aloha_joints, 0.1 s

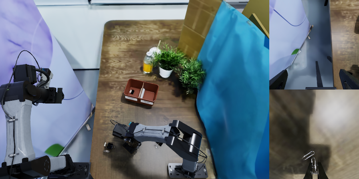R joints 67 106 62 -47 0 19, 121 -25 13, -1 -1 -100, 74 -67 0, 10. L joints 12 77 97 -84 5 11, 274 352 312, 46 0 -89, 0 -100 0, 92. Camera -111 -20 965, 55 -1 -84, 0 -100 1
[0.212, 1.338, 1.695, -1.459, 0.094, 0.193, 1.00, 1.168, 1.855, 1.084, -0.813, 0.000, 0.331, 0.11]

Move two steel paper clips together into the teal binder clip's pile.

[0.212, 1.338, 1.695, -1.459, 0.094, 0.193, 1.00, 1.168, 1.855, 1.084, -0.814, 0.001, 0.331, 0.00]
